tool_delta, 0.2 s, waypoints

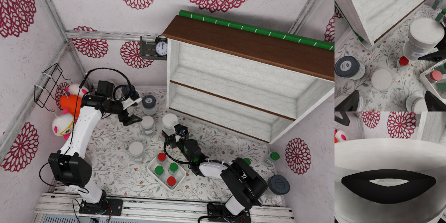R 29 806 446, -53 9 84, 84 -2 53, 79. L -134 708 481, 73 64 25, 32 0 -95, 92. Camera 982, 1 82 57, 100 -1 0

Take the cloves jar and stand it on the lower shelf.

R505519490478500502487 L483466522516495488501
